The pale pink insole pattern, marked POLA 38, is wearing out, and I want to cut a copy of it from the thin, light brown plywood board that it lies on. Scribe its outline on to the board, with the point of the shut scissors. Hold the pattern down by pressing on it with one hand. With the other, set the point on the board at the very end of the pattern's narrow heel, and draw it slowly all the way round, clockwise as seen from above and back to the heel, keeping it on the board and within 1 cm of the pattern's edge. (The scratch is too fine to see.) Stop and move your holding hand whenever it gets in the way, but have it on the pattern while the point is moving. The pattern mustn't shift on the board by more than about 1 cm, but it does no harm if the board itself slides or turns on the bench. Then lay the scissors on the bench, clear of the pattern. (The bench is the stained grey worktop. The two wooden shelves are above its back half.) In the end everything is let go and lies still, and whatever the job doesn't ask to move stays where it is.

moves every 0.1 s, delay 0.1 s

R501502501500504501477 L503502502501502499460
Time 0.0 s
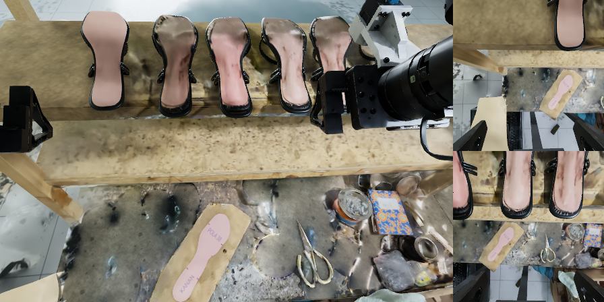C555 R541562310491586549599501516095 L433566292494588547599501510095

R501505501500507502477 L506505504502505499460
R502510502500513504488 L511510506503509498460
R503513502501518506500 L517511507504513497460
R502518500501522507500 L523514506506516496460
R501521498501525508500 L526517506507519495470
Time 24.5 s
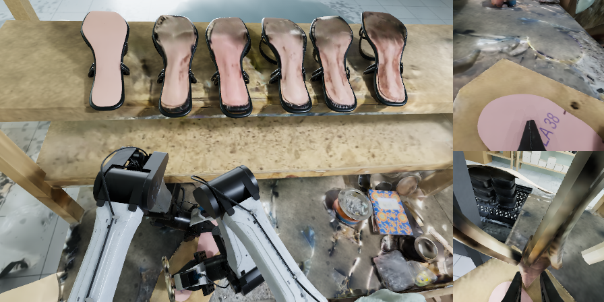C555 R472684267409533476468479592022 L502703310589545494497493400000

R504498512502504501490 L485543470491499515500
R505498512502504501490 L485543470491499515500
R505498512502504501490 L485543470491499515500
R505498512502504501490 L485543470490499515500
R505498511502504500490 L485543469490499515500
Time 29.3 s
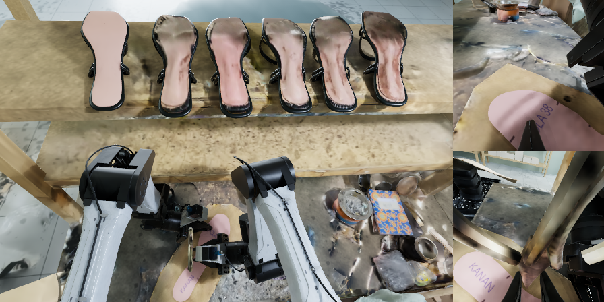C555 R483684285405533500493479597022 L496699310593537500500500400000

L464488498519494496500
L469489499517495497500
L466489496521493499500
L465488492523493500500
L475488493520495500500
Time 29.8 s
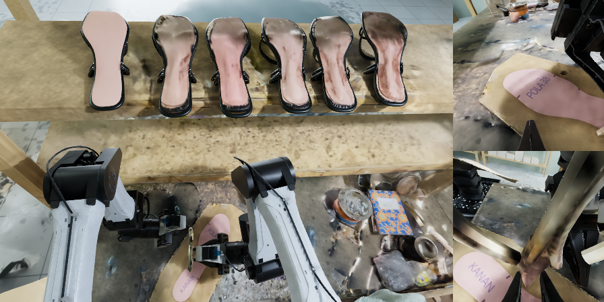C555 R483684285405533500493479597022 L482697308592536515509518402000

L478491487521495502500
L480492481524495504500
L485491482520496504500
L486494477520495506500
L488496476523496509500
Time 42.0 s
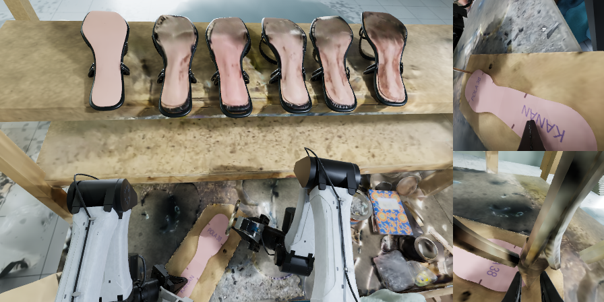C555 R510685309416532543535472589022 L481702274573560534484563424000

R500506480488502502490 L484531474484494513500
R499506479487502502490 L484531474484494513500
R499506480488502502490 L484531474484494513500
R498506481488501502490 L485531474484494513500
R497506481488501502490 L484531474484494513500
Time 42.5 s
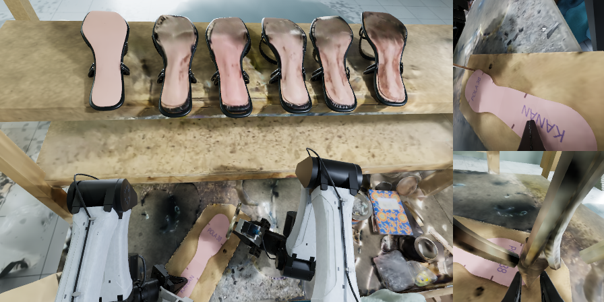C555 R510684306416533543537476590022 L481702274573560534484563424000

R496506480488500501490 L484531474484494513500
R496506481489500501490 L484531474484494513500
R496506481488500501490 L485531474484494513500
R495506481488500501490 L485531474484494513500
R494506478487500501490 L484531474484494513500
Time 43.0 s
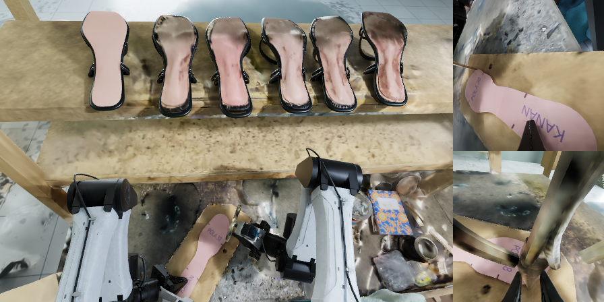C555 R510684304416534542537478590022 L481702274573560534484563424000

R493505477487500502490 L484531474484494513500
R493505477487500502490 L484531474484494513500
R493505477487499502490 L485531474484494513500
R494506480488499501490 L485531474484494513500
R492505480489498501490 L484531474484494513500
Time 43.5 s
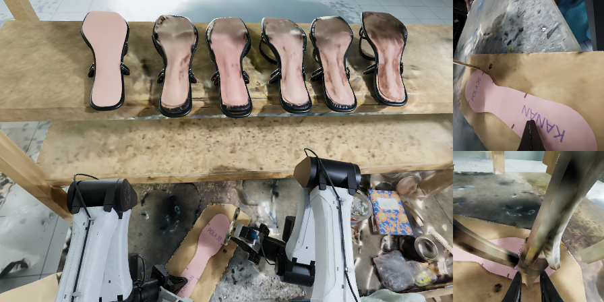C555 R509684301416536541536481591022 L481702274573560534484563424000

R491505478488498501490 L484531474484494513500
R490505477488497501490 L484531474484494513500
R490505477488497501490 L485531474484494513500
R490505478488497501490 L485531474484494513500
R490505477488497501490 L484531474484494513500
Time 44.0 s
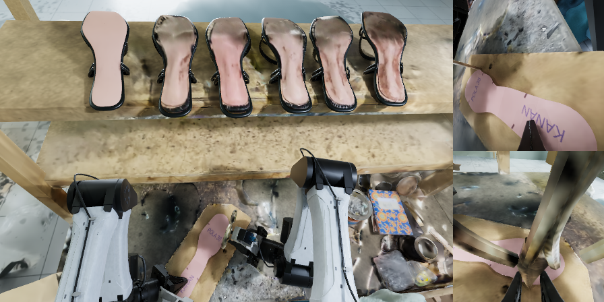C555 R507684298415537538533482593022 L481702274573560534484563424000

R490505476488497501490 L484531474484494513500
R490505477487497501490 L484531474484494513500
R490504477487497501490 L485531474484494513500
R490504476487497501490 L485531474484494513500
R491504476487497501490 L484531474484494513500
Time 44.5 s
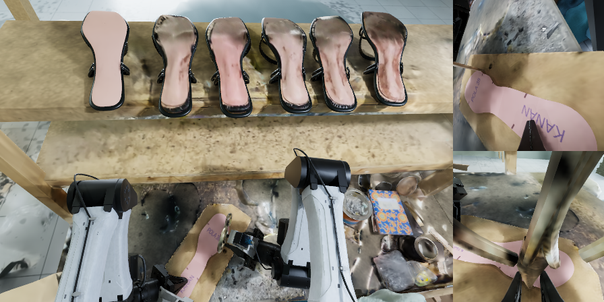C555 R505684296414538534530484594022 L481702274573560534484563424000

R491504477488497501490 L484531474484494513500
R493504480488498501490 L484531474484494513500
R492504479489498501490 L484531474484494513500
R491504479489497501490 L485531474484494513500
R490503478489496501490 L485531474484494513500
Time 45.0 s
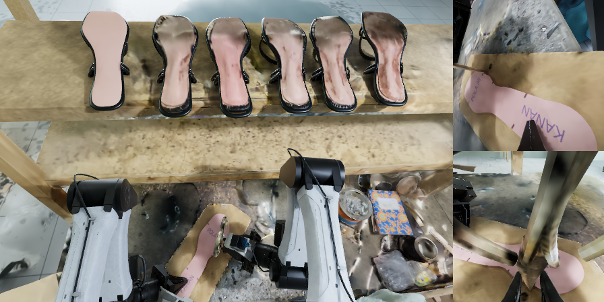C555 R503684293413538531527486595022 L481702274573560534484563424000

R490503478490496501490 L484531474484494513500
R491503478490496501490 L484531474484494513500
R491502478490496501490 L484531474484494513500
R491503478490496501490 L484532474484494513500
R491503478490495501490 L484533473484494513500
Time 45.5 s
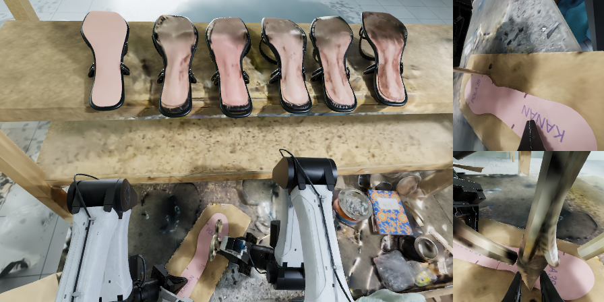C555 R500684291412539526523487596022 L481702274573560534484563424000

R491503478490495501490 L483533473483494514500
R491503477490495501490 L483534472483494514500
R490503476490495501490 L482535471483493514500
R491503477490495500490 L482535471483493515500
R492503477489496500490 L482536471482493515500
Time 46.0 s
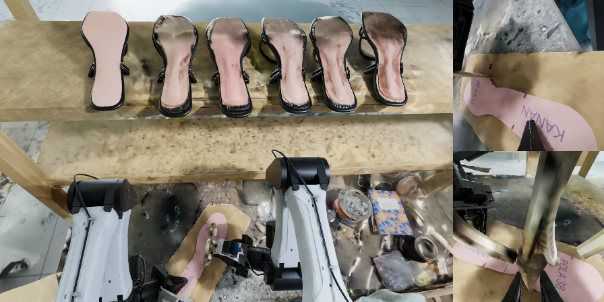C555 R497684288410539522518487598022 L481702274573560534484563424000

R494503477489496500490 L481536471482493515500
R494503477489496499490 L481537470482493516500
R494504476490496499490 L481537469482493516500
R493504475489496499490 L480538469481493516500
R494504476489496499490 L479538469481492517500
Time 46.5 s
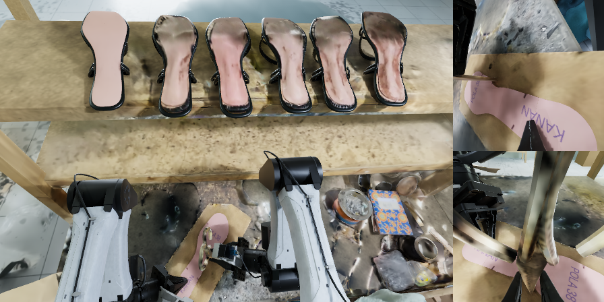C555 R495684285410540517513488598022 L481702274573560534484563424000

R495504478489497499490 L479539469481493517500
R496504478489497498490 L479540467480493517500
R496504476489497498490 L478541467480492518500
R497504475489497498490 L477542466479492519500
R498504477489498498490 L477542466479492519500
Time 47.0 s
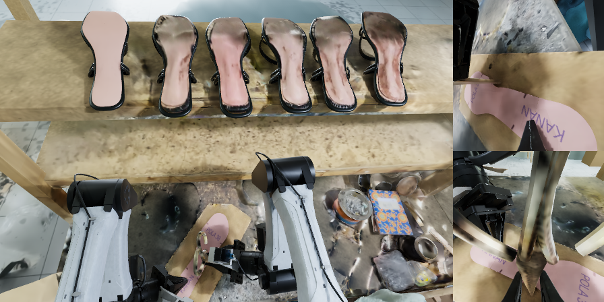C555 R492684282409541512508489599022 L481702274573560534484563424000

R499502483491498499490 L475544465478492520500
R499501487493499500490 L474547463477491521500
R499501488493499500490 L474547463477491521500
R499501491495499500490 L475548464478492521500
R499501494496499500490 L475549464478491521500
R499501494496499500490 L475549464477491521500
R498500493496499500490 L476550463477491521500
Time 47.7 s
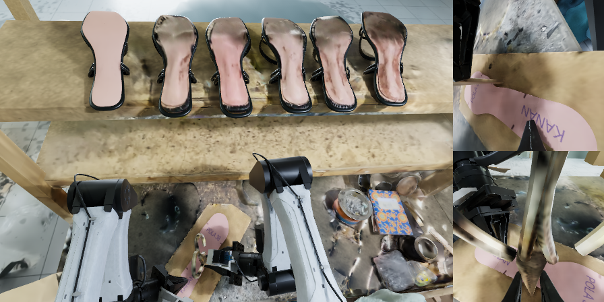C555 R492684281409541511507489599022 L481702274573560534484563424000

R498500493496499500490 L477551464476491521500
R500500500500500500490 L500500500500500500500
hold
L499503500
L498505500
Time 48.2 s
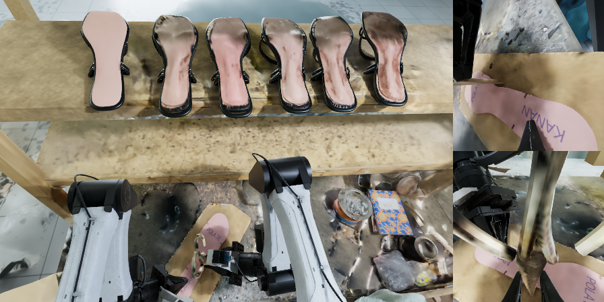C555 R492684281409541511507489599022 L481702274573559534485563424000

L498505500
L498505500
L502498503503501499500
L505491505505503496500
L509484506508504493500
L512478507510506490500
L510479502505505488500
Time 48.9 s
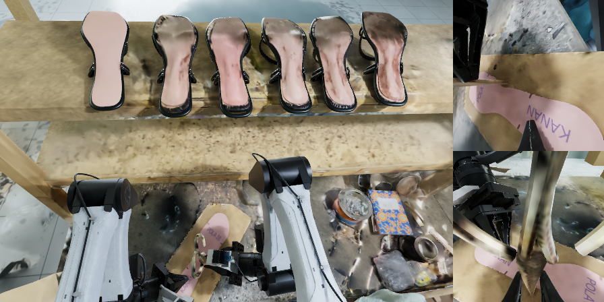C555 R492684281409541511507489599022 L481700276574557535485566426000

L508483496499503488500
L504485490492501487500
L502488485486500485500
L497487489481496483500
L495486494479494481500
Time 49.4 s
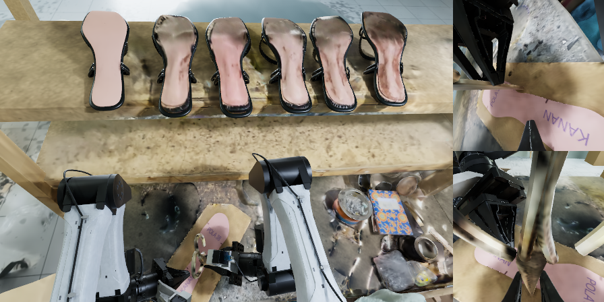C555 R492684281409541511507489599022 L482696277580549534491566425000

L493488508478491481500
L491490519477489481500
L496492526474489481500
L500494529472490481500
L506495531470491482500
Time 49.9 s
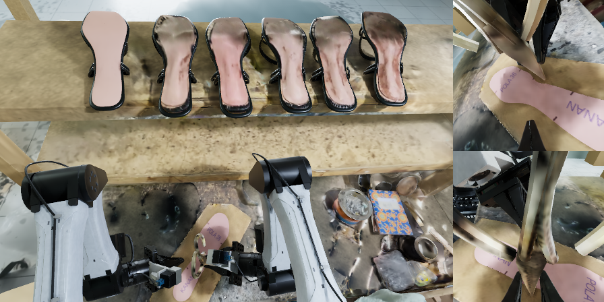C555 R492684281409541511507489599021 L477694287583543535511549414000

L511496532469491483500
L512496520474494485500
L516496520475493487500
L518496523474493488500
L517495523478493490500
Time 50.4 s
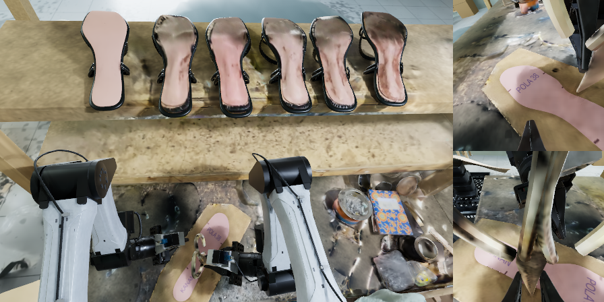C555 R492684281409541511507489599021 L480694300586541531524522405000

L526498520480496492500
L531501518482497494500
L536505517483497496500
L536513510485499497500
L533522503487500498500
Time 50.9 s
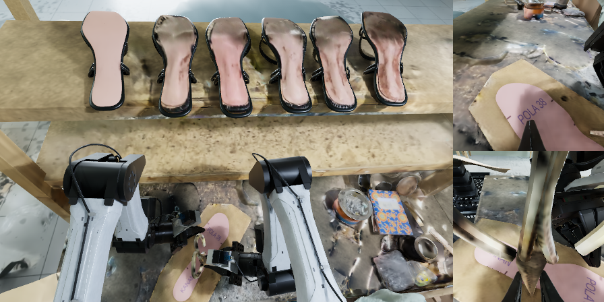C555 R492684281409541511507489599021 L493694307589541522525499403000

L522527495488500499500
L514529489489499499500
L502527487490497502500
L496526488491496504500
L492527486492495506500
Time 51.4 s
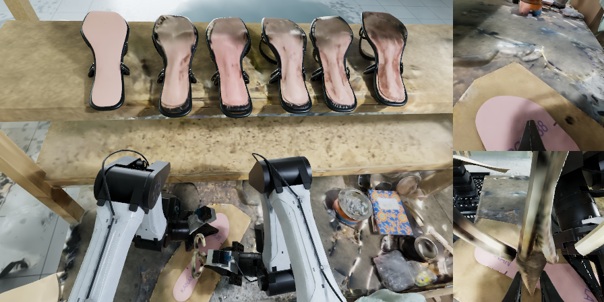C555 R492684281409541511507489599021 L502700307589543516523489403000

L490530484490495507500
L488534479489495509500
L487535477488495509500
L486538474487494511500
L487537474487494510500
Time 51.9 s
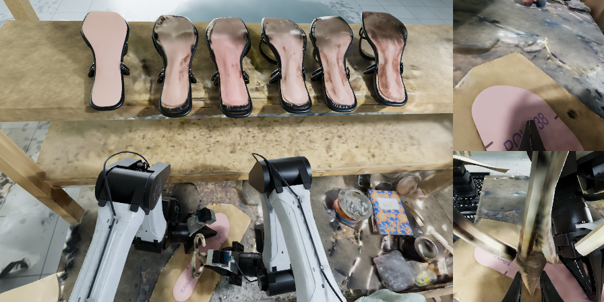C555 R492684281409541511507489599021 L501703307587546517526486404000

L485540472486494512500
L483543470485493513500
L482545469485493514500
L481547467484493515500
L480549466483492516500
L478551465482492517500
L477553464482492517500
L477553464482492517500
L478553463482492517500
L478553462481492517500
L478553462481492517500
L478553462481492517500
L478553462481492517500
L478553462481492517500
L478553462481492517500
R500493498499499504490 L478553462481492517500
R500487496498498509490 L478553462481492517500
R499481494498496513490 L478553462481492517500
R499476494499495516490 L478553462481492517500
R502479499500498513490 L478553462481492517500
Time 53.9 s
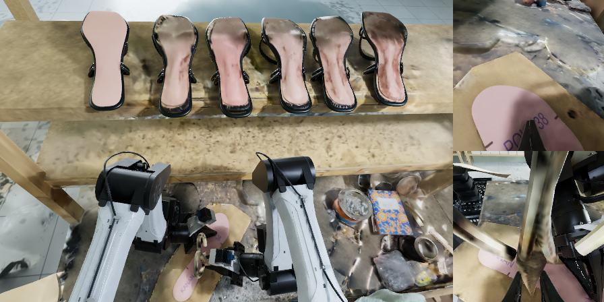C555 R492682280407537510507493599021 L501703307587546517527486405000

R507484505501502509490 L478553462481492517500
R506488505502502506490 L481545469485493515500
R503490503502501505490 L485537476488495512500
R499491500502499504490 L488529483491496509500
R498492499502498504490 L492522490494497507500
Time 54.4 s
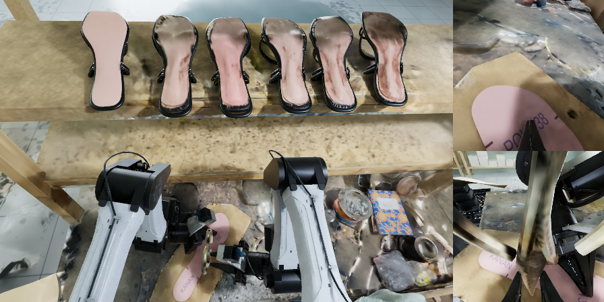C555 R495680282406531512511495599021 L501703307587546517526486405000

R498492499502498504490 L496510497498499503500
R498492499502498504490 L501498504503501499500
R498493499502499503490 L501498504503501499500
R499495500 L502494507504502498500
R500497499 L503489509506503496500
